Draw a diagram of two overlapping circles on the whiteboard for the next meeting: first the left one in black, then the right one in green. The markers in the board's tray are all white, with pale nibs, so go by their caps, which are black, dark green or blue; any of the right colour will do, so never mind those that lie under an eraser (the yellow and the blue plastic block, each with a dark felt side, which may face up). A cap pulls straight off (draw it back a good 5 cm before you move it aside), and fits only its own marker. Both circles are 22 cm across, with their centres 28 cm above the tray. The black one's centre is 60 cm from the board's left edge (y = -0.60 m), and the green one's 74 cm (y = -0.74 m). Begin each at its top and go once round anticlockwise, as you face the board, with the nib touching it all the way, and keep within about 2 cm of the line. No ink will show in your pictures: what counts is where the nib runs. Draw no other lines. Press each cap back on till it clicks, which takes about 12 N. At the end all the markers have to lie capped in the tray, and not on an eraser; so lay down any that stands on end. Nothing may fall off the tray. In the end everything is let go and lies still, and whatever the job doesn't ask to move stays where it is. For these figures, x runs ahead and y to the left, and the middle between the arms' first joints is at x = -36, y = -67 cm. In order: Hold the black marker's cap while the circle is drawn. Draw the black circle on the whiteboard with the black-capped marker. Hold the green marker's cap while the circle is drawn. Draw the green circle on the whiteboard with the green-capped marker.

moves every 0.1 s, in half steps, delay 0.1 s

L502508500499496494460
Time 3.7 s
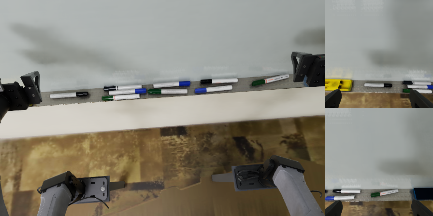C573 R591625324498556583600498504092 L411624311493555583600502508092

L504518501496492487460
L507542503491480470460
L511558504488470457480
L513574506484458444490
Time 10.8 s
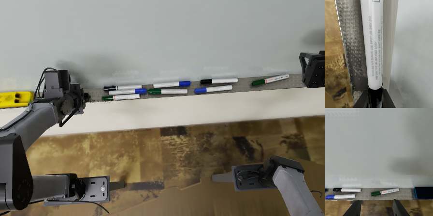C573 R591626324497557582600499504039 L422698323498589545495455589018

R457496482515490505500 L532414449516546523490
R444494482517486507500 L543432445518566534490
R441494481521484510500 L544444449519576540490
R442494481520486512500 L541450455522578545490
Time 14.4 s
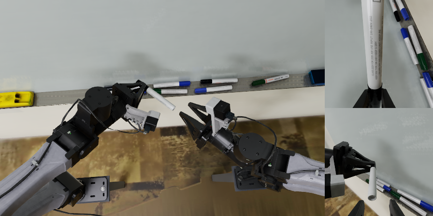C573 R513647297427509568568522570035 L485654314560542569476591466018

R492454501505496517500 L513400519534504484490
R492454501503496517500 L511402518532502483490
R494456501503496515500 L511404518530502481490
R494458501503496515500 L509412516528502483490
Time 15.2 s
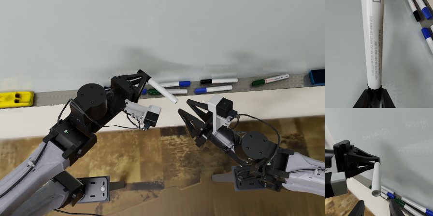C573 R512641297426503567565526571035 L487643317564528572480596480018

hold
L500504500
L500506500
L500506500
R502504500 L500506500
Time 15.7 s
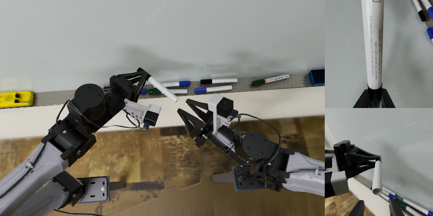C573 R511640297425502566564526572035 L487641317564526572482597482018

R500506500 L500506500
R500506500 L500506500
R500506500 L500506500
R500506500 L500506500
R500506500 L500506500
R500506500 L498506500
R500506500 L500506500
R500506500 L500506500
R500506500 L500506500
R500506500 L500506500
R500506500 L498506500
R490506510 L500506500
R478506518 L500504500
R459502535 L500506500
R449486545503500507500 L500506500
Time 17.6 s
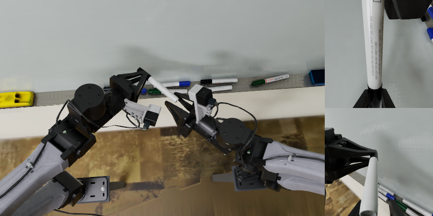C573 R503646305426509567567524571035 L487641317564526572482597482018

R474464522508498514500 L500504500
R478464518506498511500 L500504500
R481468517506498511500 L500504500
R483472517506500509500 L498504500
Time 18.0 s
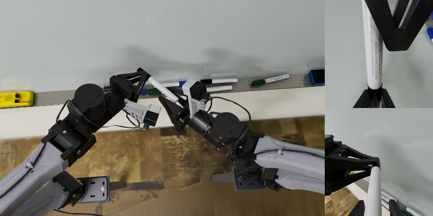C573 R499644307425506566566525571035 L487641317564526572482597481018

R481476517504500509500
R483478517504500509500
R485474516506500509500
R490476510504500509500
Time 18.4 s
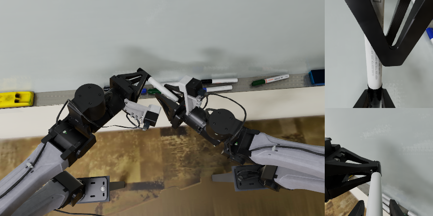C573 R497644309425506566565525571035 L487641317564526572481596481018

R495476507504500509500
R495476507504500509500
R495476505505500507500
R495476505505500507500
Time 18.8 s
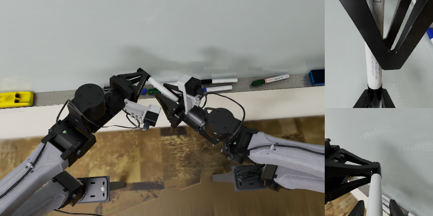C573 R496644310425506566565526571035 L487641317564526572481596481018

R497480506505500507500
R499488504
hold
hold
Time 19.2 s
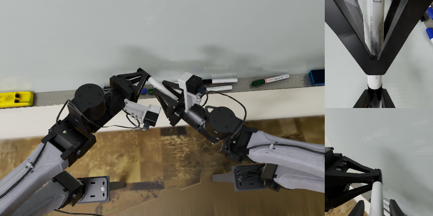C573 R496641310425502567565527572035 L487641317564526572481596481018

hold
R500504500
R500504500
R500504500
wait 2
R500502500500500500465
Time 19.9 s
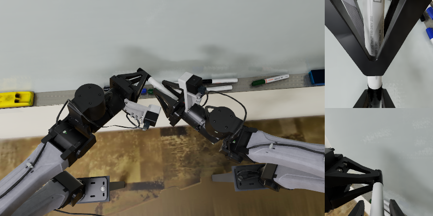C573 R496641310425501566564527572035 L487641317564526572481596481018

R500502500500500500465
R500502500500498500485
R500502498500498500485
R500502498500500500485
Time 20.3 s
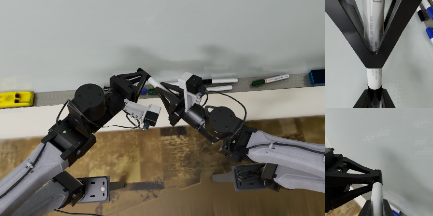C573 R496641311425502566564527572016 L487641317564527572481596481018

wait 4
L486500512502492500490
R503504496 L472500521504482503490
R503504496 L458500531503474505490
R505504497500500500490 L446500541505468505490
R516504489 L446500539505468505490
R528504479 L448500539505468505490
R550504460 L448500537505468505490
R571500444 L448496541507468505490
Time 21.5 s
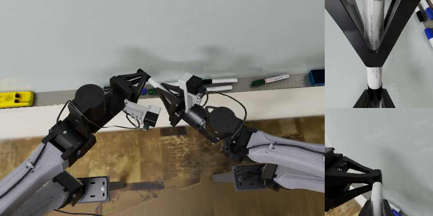C573 R497642310425502566564527572016 L487642316564527572482596480018

R567500445 L443496542507466505490
R543474465505504495490 L456496520506478503490
R527472489509510485490 L463494501504486501490
R502470511510512479490 L450492487502488498490
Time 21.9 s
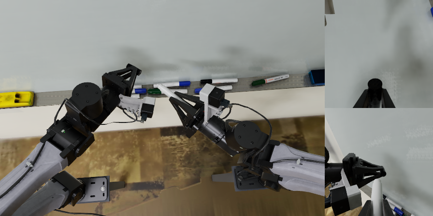C573 R505635301423495564561527575016 L479643322551528581482596479018

R481450527516512481490 L437484476503488496490
R466434540517512483490 L428486472503486496490
R476462532513510484490 L453496477498492500490
R476466532512510482490 L452506475496492499490
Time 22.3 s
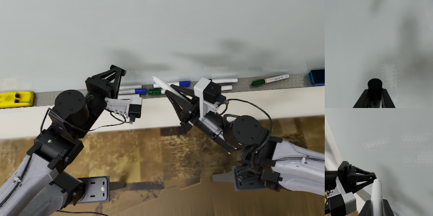C573 R501626304425493565563519575016 L468641320543524587485597481018

R475462538513512482490 L444510473494492501490
R465444546515512483490 L425508468494488499490
R479458537513512486490 L452502473496494499490
R485460538510510488490 L461508470494498499490
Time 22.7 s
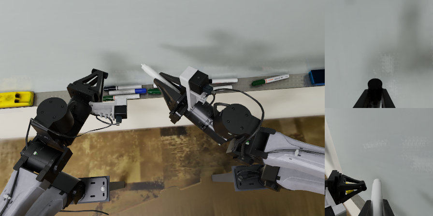C573 R495618308425491566565511575016 L455640317532523592488597479018

R488460543509510485490 L461514468492500499490
R483452548506510487490 L449514466492498499490
R487460536506508489490 L465508471494502499490
R493472529502504488490 L482510474494508499490
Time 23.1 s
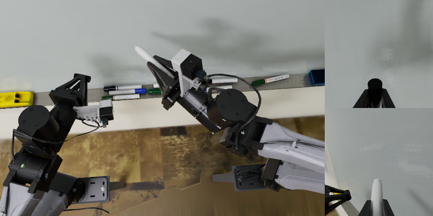C573 R493609314428488569569506573016 L444640314523523594491597478018

R497484528501504486490 L492514476494510499490
R497486526498502487490 L492510476494510499490
R496486520498500489490 L498506479496510499490
R495492515498498489490 L503504482496512499490
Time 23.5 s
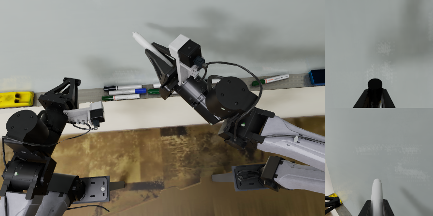C573 R492604317430488570570504571016 L438641312520525595493597476018

R495494515498498489490 L507504483498512500490
R495496513498500489490 L507502485498512500490
R495494513498500491490 L507500485498512500490
R497492514498500491490 L505502485498512500490
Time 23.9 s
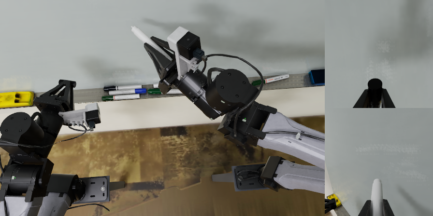C573 R492602319430488570570504571016 L436641311518525595494597475018

R498496512498500491490 L511500486498512500490
R499500508498500491490 L517498487500514500490
R499504506498498491490 L522498490500516500490
R499506506498498491490 L522498492500514500490
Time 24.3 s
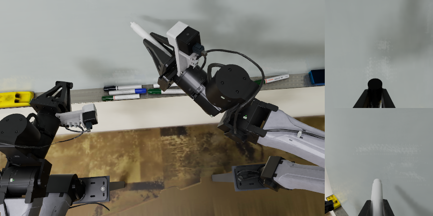C573 R492600320430489570570503571016 L434642310517526595494597475018

R499504504497500493490 L520498491500514500490
R499502504499500494490 L520498491500512500490
L518498493500512500490
R500504502 L513498496500508500490
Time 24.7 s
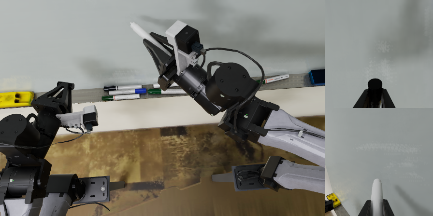C573 R492600320429490570570503571016 L435642310520526594493597475018

R500504502 L509498498
L504496499
hold
L498496500
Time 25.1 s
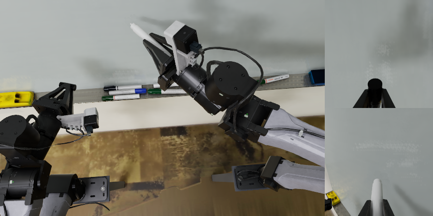C573 R491601321429492570570502571016 L436642309523526594493597475018

L498496502
L498496502
hold
hold
hold
hold
L500496500
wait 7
R498508522497500495490
R496518544494500491490
R495522540494500491490
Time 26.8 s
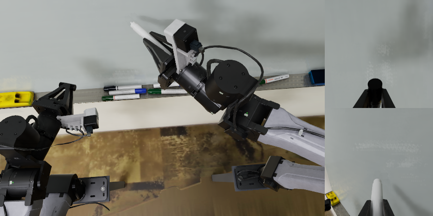C573 R492600323429492570570501571016 L436641309523525594493597476018

R492528519492498490490
R491528496494494491490
R493520495493496493490
R495516495495496495490
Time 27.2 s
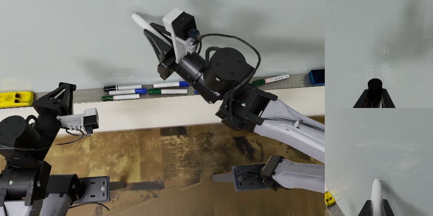C573 R492602327430494571571501570016 L436641309523525594493597476018

R495516495495498495490
R510518524495510495490
R525520551495522495490
R527516554497522495490
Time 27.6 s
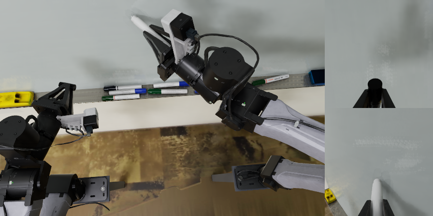C573 R491603327429497571571500571016 L436641309523525594493597476018

R497520536491520492490
R475530534486522487490
R457534533484524485490
R455544534484526485490
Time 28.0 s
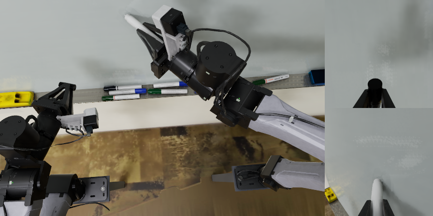C573 R486603328428500569569500572016 L436641309523525594493597476018

R461552535484528485490
R467556537484530485490
R473562538486530485490
R477566538486530487490
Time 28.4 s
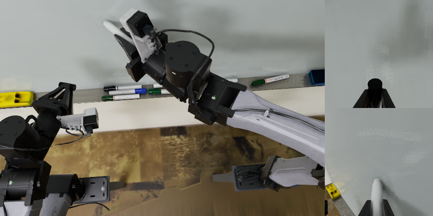C573 R474607327428507569569499572016 L436641309523525594493597476018

R482562541489530492490
R486556542493530497490
R498572544493532495490
R506586544493532495490
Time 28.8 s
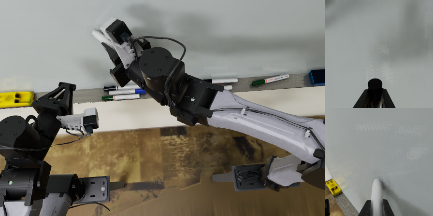C573 R466614327430514570570499571016 L436641309523525594493597476018

R516582544495532495490
R522588545495532495490
R526596546495534495490
R534608549495534495490
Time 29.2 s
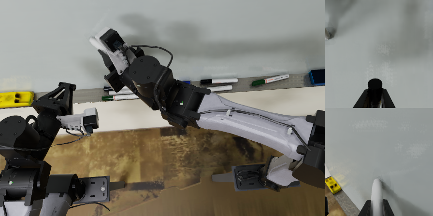C573 R463621326431515571571499570016 L436641309523525594493597476018

R541614552497536495490
R557612555499536496490
R567602557500538498490
R579590557504538501490
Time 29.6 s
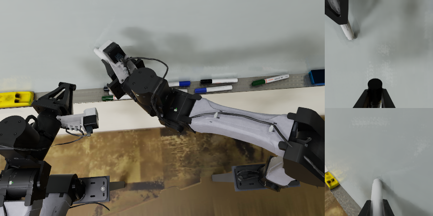C573 R462633326432517572573499569016 L436641309523525594493597476018

R585580557506536503490
R594568554507534505490
R598558553509532508490
R607550550511532508490
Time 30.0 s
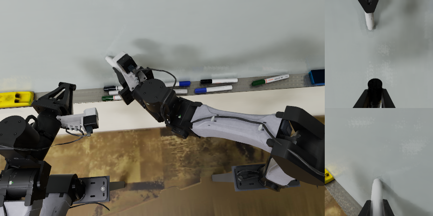C573 R468644327434516573574500567016 L436641309523525594493597476018

R613538549514532511490
R619528547516532511490
R622514545518532513490
R626500544517532515490
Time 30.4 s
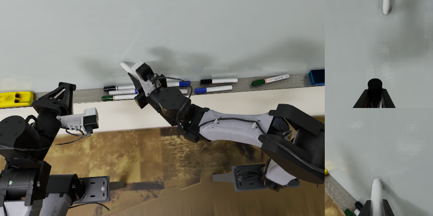C573 R477653327434512574575500567016 L436641309523525594493597476018

R628488542519532518490
R631476539521530518490
R632466537521528520490
R630454534521528520490
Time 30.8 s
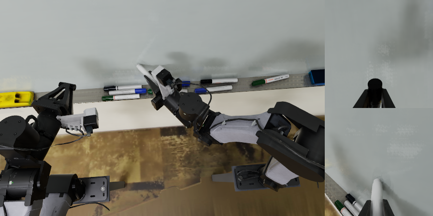C573 R488658328435507575575500566016 L436641309523525594493597476018

R626446532523526520490
R621438529523526520490
R617434526521524520490
R613434527519524520490
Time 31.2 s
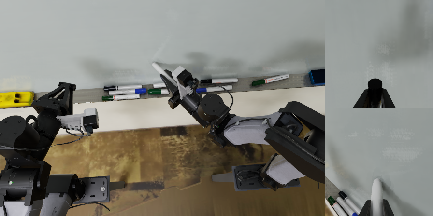C573 R500657328434501575575500566016 L436641309523525594493597476018

R607436524515522517490
R597438524512520514490
R591440523508520512490
R578422527510520514490
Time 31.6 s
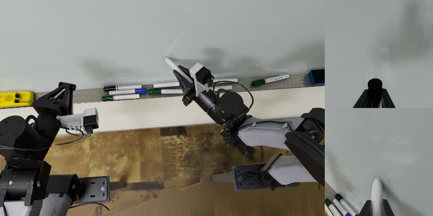C573 R510651329434495575575500566016 L436641309523525594493597476018

R571408532511520516490
R564408530508520514490
R556408529506518511490
R546404527506518511490
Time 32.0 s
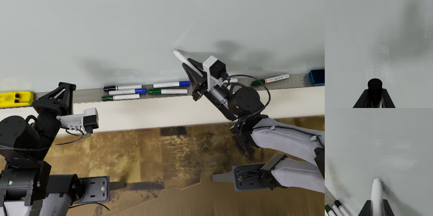C573 R515641329433491574574500567016 L436641309523525594493597476018

R540406528504518511490
R528412526501520508490
R522418524499522506490
R516424525497524504490
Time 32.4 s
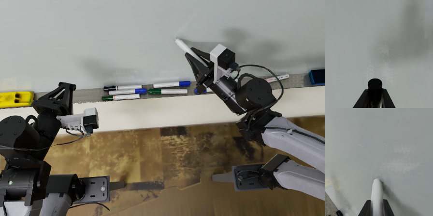C573 R515628330432487572572500569016 L436641309523525594493597476018

R509426526496524501490
R499440528493524497490
R492454531489524494490
R484462532489526492490
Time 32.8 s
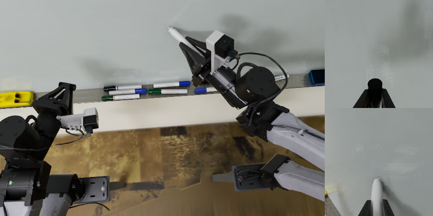C573 R510616329430487571571500570016 L436641309523525594493597476018

R478472532488524490490
R470484531486524487490
R468492531486524485490
R464502532484526485490
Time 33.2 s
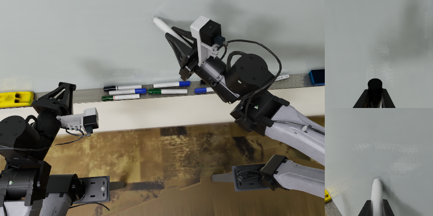C573 R502607329429491570570500571016 L436641309523525594493597476018

R462508532484526485490
R459516533484526485490
R459524533484526485490
R470522509488518488490
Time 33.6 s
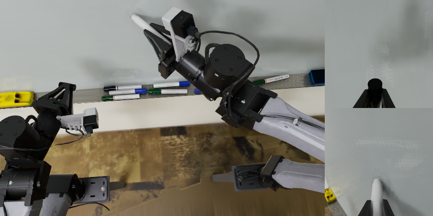C573 R490603328428497569569500572016 L436641309523525594493597476018

R486520487493510493490
R498516477496506497490
R502512468
R503512460498502500490
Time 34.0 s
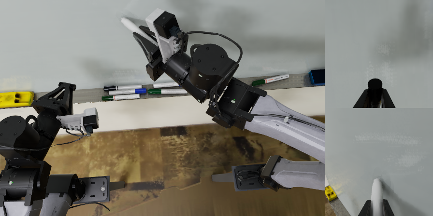C573 R485604327429501570570500571016 L436641309523525594493597476018

R512514459
R518512467
R520512471500506502490
R519512477500506502490
